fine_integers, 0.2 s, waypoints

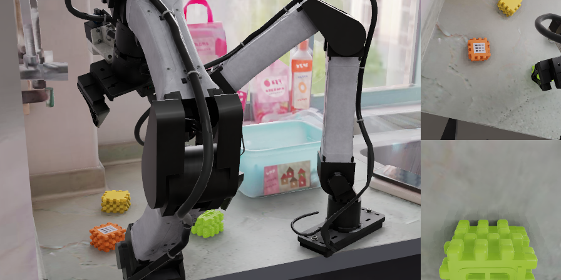R 193 -58 44, 5 0 -100, 11 -99 1, 92. L 133 172 304, 56 -25 -79, -15 -97 20, 92. Camera -646 738 558, 69 -66 -30, -69 -72 0
19288,-5798,4414,31320,1696,791,9180,13324,17238,30391,27599,-1201,8811,9180

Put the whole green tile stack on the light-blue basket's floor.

19397,-5854,3128,31298,1837,761,9180,13313,17213,30391,27590,-1200,8801,9180
